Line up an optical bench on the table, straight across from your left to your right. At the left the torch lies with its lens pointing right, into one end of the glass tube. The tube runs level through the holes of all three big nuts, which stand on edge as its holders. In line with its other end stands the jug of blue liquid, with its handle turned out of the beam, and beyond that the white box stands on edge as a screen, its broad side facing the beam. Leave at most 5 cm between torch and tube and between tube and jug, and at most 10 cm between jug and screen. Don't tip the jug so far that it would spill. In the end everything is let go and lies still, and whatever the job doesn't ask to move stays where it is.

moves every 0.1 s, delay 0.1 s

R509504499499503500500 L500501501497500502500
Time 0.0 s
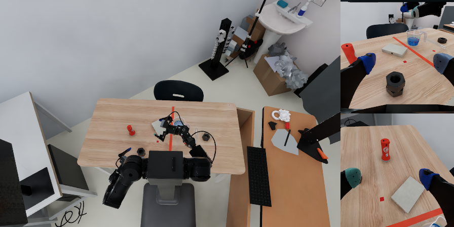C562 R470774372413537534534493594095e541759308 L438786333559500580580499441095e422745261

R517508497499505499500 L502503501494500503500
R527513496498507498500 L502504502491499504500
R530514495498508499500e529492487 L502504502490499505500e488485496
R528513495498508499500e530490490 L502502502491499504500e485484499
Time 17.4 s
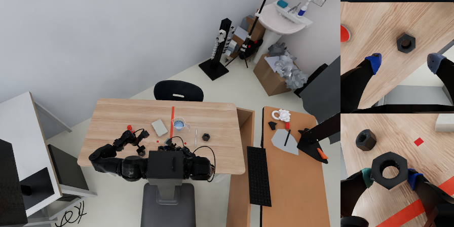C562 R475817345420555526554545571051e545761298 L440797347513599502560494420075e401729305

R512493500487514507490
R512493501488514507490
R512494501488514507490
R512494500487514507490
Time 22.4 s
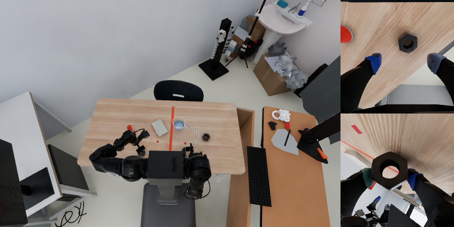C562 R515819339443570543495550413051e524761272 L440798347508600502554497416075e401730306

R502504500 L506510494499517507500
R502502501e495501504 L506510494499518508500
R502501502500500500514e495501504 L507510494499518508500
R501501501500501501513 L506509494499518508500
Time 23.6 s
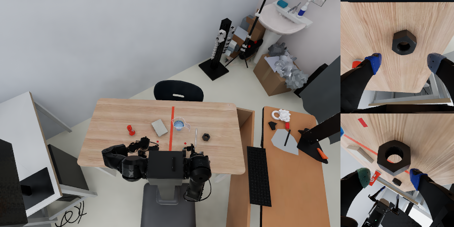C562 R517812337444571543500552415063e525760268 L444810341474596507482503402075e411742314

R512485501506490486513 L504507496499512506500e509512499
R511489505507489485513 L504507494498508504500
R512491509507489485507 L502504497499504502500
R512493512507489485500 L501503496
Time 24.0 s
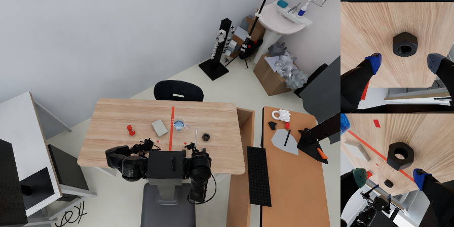C562 R521807338452577541522556420075e529759266 L445811341469595511470501404075e413744315

R512493514508489485500 L501502497
R512492516509488485500 L500502497
R512493516508489485500 L501502497
R510494515507491487500 L501502497
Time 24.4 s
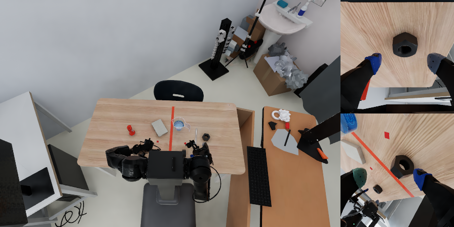C562 R526805342461582542543557430075e534759268 L445811341469595511470502405075e413745315

R507495511505493491500 L501501497
R507496508504494492500
R507497508504494493500e499502505
R506497508503495493500e497503506
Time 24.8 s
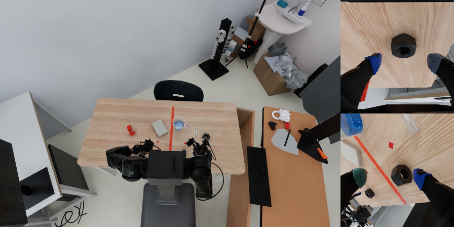C562 R529804347468584544559554439075e537759270 L445812340469595510470501405075e413745315

R504497507503497495500
R504497506503496495500
R504497506503495494500
R504497506503497495500
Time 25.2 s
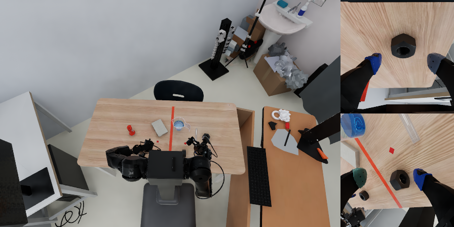C562 R530803349471585545564552443075e537760272 L445812340469595510470501405076e413745315

R503498503502499497500
R502499501e496501501
Re496501501
hold
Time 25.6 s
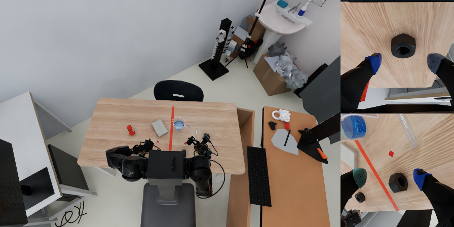C562 R531803349474585546567550445075e537760272 L445812340469595510470501405076e413745315

hold
hold
L499502501501500503500
L498504501501500506500
L497508502502500509500
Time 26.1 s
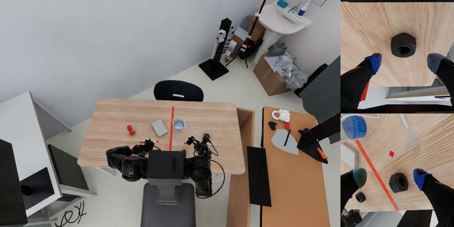C562 R531802350474585546567550445075e537760272 L445812340467594511469500405076e414746315

L495511503503500511500
L493514502503499509500
L492515502502499507500
L493511502501499505500
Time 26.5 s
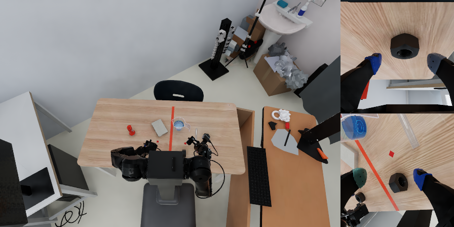C562 R531802350474585546567550445075e537760272 L442817341453587515469500405076e419750315

L497509502e505508493
L497508502e503507492
L497508501
L497507502
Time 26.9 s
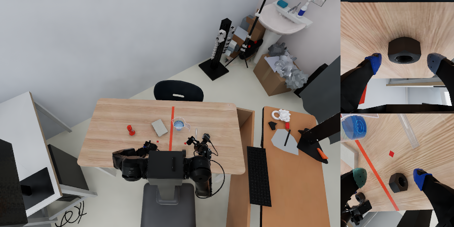C562 R531802350474585546567550445075e537760272 L441820342452586515470500405076e420752314

L498505502
L497505502
L497506502
L498504501
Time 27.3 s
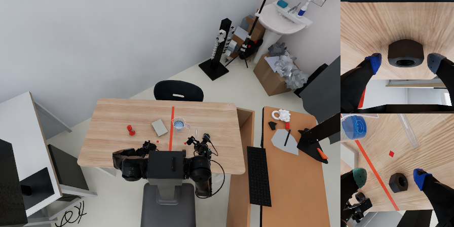C562 R531802350474585546567550445075e537760272 L439823342452586515470500405076e420752314

L500502501500500500460e503504496
L502501501500500500460e503504496
L502501500500499500460
L501500501501499500460
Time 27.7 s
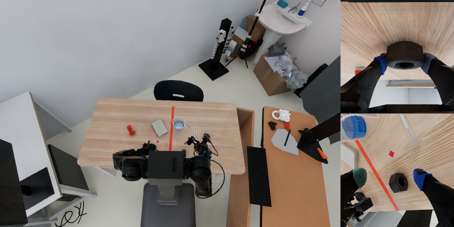C562 R531802350474585546567550445075e537760272 L439823342451586515470499405051e421753313

L501500501501500499460
L501500501500500499460
hold
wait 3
L502496500
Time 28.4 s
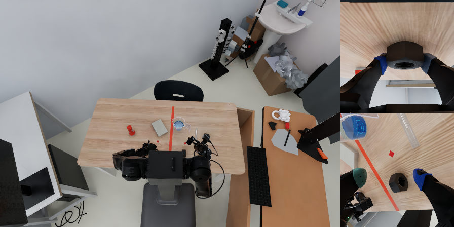C562 R531802350474585546567550445075e537760272 L439823342451586515470499405051e421752313

L503492500501500498490
L507488500502501495490
L507486501502501493490
L513487501503502489490
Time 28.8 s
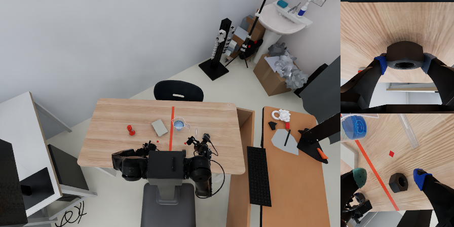C562 R531802350474585546567550445075e537760272 L442821342458589515469502405051e419752312

L519489501504502485490
L522491501504503484490
L523492501504503484490
L524493501504503483490
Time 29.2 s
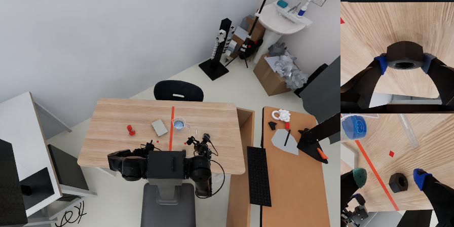C562 R531802350474585546567550445075e537760272 L451818341480596519467512406051e415749310

L524494501503502483490
L525496501503502483490
L527496501503503483490
L527497501503503483490
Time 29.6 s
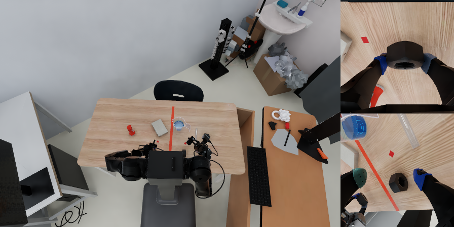C562 R531802350474585546567550445075e537760272 L462816341505597523469523408051e412747308

L528498501503503483490
L527499501502502483490e503506492
L527500500502502483490e504508491
L528499501503502483490
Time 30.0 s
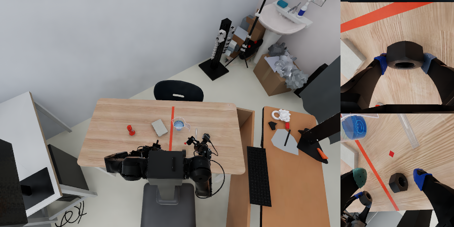C562 R531802350474585546567550445075e537760272 L473816340531592524472533410051e412748307

L530498502503502482490
L530498502502502482490
L529499500502503483490
L530499500503503483490e512513493
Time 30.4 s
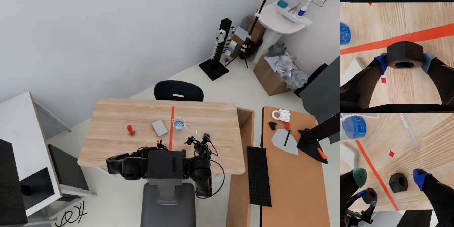C562 R531802350474585546567550445075e537760272 L485815341554580525478542412051e415750305

L529499500502502482490e515514492
L530498501502501481490
L528498503503502483490
L518498502502501489490
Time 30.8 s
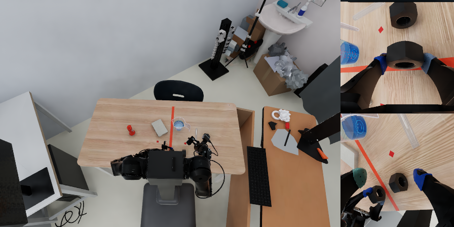C562 R531802350474585546567550445075e537760272 L497815340574563524486549414051e420755303

L515500501501501491490
L516501502501501491490
L518500502501501491490
L510499502501501494490
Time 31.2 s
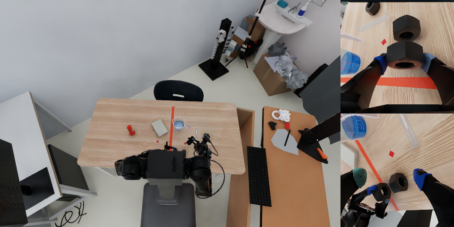C562 R531802350474585546567550445075e537760272 L503815339582553523491551415051e424758304

L507500503502500496490e509505498
L507502504502500496490e511506498
L509501504501499495490
L507503502500500496490
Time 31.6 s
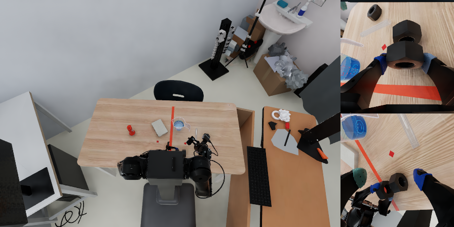C562 R531802350474585546567550445075e537760272 L506817340585548523493553415051e428760304

L505503502500500497490
L504504502
L503502503
L503499503
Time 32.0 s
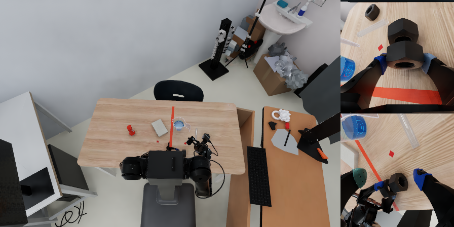C562 R531802350474585546567550445075e537760272 L506820339586546522494552415051e431761304

L503497503
L503496503
L503496504
L503496504
L503496503
